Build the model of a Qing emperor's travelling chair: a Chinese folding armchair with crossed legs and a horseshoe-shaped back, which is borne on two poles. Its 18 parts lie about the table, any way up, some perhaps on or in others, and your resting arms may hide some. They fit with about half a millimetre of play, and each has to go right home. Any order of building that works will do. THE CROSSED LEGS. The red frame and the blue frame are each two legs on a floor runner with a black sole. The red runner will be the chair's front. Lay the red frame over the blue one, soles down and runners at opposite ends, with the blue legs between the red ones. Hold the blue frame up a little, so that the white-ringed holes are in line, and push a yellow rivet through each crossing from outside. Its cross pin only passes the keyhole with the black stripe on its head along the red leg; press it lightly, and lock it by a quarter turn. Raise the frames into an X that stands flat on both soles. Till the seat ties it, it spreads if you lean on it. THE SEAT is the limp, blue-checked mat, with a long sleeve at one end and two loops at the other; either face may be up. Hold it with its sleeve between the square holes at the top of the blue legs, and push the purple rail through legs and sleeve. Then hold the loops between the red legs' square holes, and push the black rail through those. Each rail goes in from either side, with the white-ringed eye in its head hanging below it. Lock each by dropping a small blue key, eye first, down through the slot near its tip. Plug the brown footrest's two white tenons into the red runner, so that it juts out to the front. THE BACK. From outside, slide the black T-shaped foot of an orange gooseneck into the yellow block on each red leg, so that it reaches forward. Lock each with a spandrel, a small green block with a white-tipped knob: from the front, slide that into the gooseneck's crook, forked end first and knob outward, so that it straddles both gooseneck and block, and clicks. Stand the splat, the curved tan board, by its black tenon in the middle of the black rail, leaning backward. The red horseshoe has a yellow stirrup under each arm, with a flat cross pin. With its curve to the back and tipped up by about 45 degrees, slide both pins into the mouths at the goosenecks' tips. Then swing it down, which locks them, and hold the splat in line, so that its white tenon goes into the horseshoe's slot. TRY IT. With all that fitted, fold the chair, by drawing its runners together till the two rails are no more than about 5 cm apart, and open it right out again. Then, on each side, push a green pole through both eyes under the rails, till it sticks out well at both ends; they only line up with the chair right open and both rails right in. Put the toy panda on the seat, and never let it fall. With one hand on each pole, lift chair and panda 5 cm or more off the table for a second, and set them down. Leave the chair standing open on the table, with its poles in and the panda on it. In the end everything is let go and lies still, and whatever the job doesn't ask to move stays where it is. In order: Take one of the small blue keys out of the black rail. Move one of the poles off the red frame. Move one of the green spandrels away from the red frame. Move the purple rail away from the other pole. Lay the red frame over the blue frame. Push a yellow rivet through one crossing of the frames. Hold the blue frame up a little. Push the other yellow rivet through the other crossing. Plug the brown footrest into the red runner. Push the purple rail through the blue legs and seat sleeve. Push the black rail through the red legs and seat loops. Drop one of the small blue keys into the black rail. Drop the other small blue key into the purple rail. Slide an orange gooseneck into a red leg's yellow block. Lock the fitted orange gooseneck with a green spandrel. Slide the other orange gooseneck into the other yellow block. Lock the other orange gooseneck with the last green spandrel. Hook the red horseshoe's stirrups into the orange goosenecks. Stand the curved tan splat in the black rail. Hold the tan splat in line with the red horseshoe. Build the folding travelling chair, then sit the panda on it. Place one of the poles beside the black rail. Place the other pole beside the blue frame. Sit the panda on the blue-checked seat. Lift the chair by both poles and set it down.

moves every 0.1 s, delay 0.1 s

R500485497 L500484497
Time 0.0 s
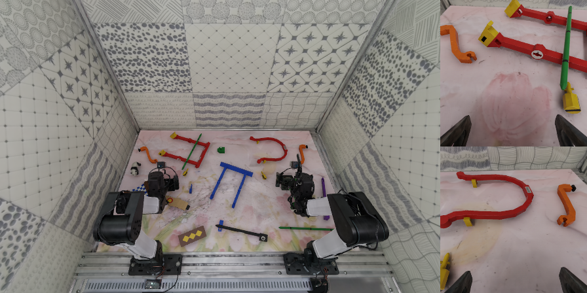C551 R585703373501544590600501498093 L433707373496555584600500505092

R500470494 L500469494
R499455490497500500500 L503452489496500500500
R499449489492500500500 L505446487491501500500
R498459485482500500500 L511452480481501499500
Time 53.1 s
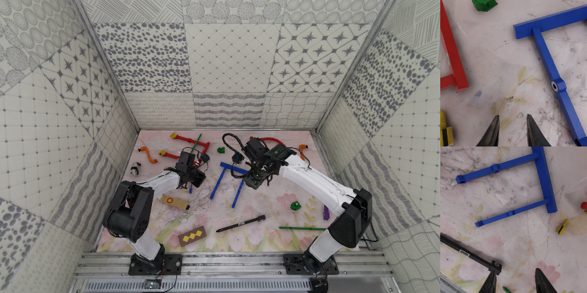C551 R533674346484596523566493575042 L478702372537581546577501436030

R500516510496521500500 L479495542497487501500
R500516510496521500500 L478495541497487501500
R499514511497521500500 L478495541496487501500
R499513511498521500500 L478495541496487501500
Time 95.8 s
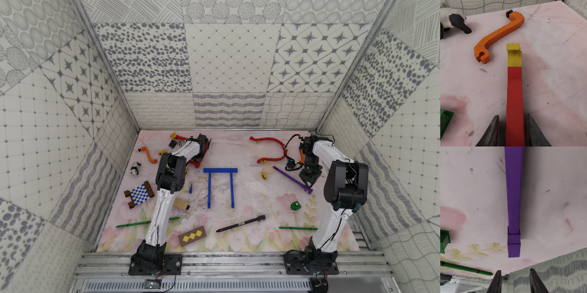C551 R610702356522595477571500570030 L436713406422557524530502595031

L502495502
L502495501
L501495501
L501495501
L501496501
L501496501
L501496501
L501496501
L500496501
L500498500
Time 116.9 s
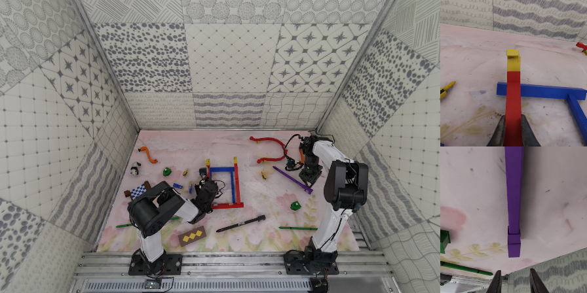C551 R610702356522595477571500570031 L486701369502536593599487502017

L499521496495500511490
L498521496494500509490
L498522496494500508490
L498522496494500508490
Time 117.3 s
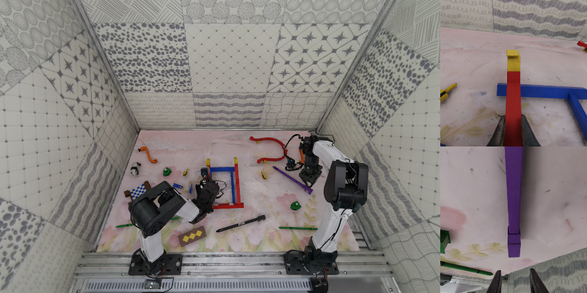C551 R610702356522595477571500570031 L486701369501536593600491502017

L498522496494500507490
L497522496494500507490
L497522495493501506490
L496522494493501505490
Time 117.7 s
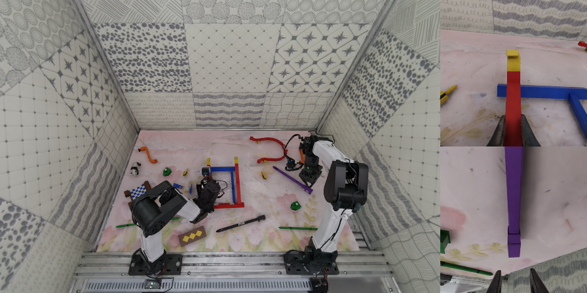C551 R610702356522595477571500570031 L487701369500535594600493503017

L496522494493501505490
L496522494493501505490
L496522494493501505490
L496522494493501505490
L496522494493501505490
L500500500500500500490
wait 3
L497501498497500499490
L493502496495500498490
L493502495495500498490
L493501494495501497490
L491499494495500496490
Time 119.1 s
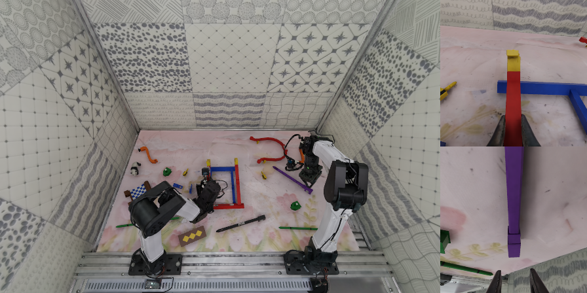C551 R610702356522595477571500570031 L487702368500538593600493503017

L490498494496500496490
L492498496498500496490
L494501498499500497490
L496500499
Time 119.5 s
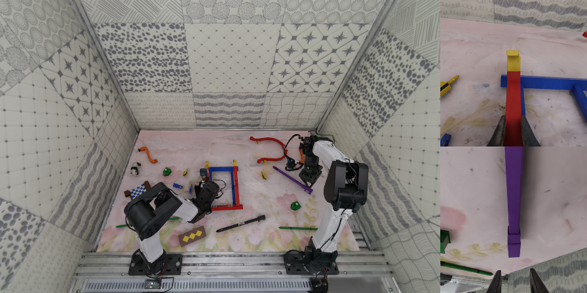C551 R610702356522595477571500570031 L485703367501542591600492503017

L497499499
L497498499
L496498499
L496498499
L496498500
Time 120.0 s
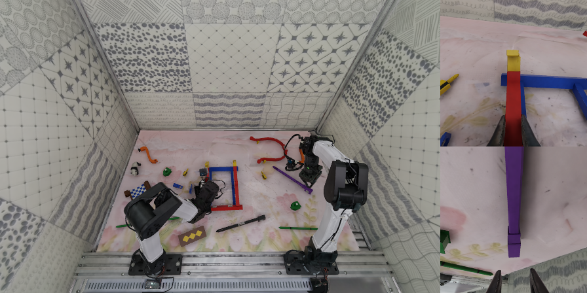C551 R610702356522595477571500570031 L485704367501543590600491503017

L497497500
L499495501
L501494501
L501493502
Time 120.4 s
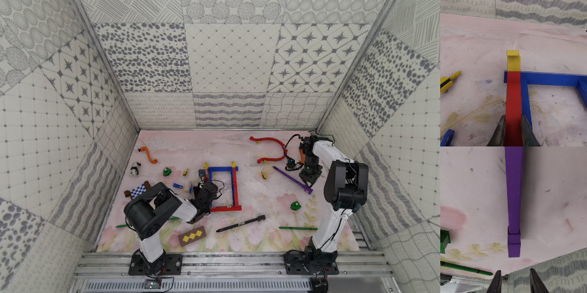C551 R610702356522595477571500570031 L483705366501544590600492503017

L501494502
L501495501
L500498501
hold
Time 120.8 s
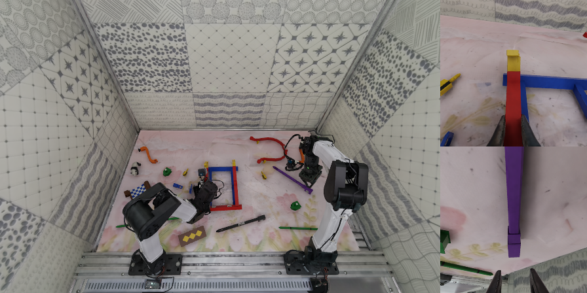C551 R610702356522595477571500570031 L484703367502543590599490503017

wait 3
L500504500
L501507500500500499490
L501510500
L500512500
L500515499
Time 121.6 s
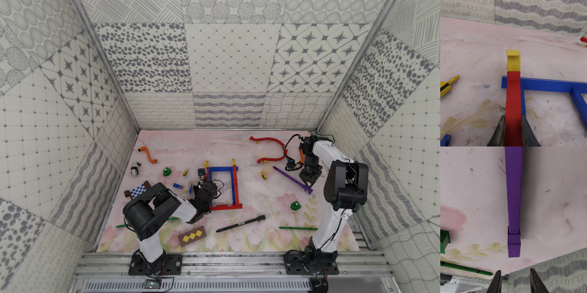C551 R610702356522595477571500570031 L484702367502541591599488503017

L501516499498499500490
L503514499
L504512499
L504508499
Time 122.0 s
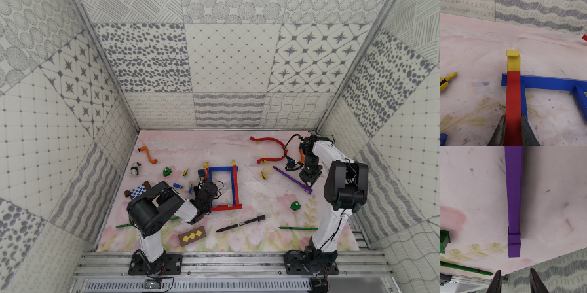C551 R610702356522595477571500570031 L484705367502541591599487503017

L503506500
L503506500
L503506500
L503506500
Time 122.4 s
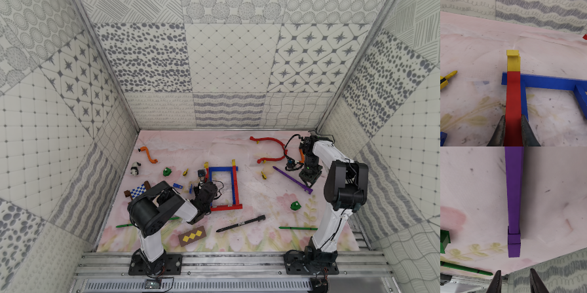C551 R610702356522595477571500570031 L484705367502542591599486504017

L502505500
L502502500
hold
hold
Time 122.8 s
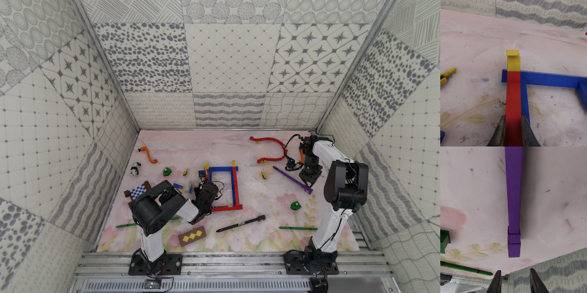C551 R610702356522595477571500570031 L484707367501543590599488504017

hold
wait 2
L501500500500501502490
L502500500500500504490
L502501499500500505490
